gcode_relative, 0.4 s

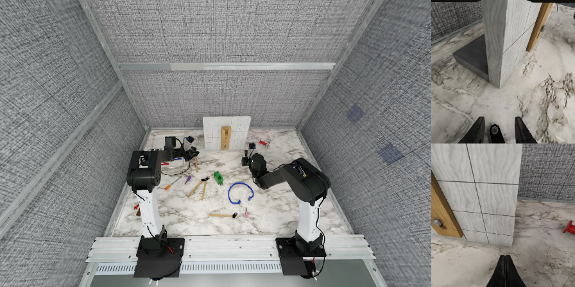R 477 -122 78, 95 17 -25, 17 -99 -1, 2. L 504 190 47, 46 -75 -47, -83 -55 8, 35. Camera -57 67 796, 64 0 -77, 0 -100 0

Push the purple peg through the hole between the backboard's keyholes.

T1 G91 G1 X0.0 Y0.0 Z0.0 A0.0 B0.0 C0.0 S1.6
T2 G91 G1 X-81.5 Y10.8 Z9.3 A21.1 B16.5 C10.4 S35.6
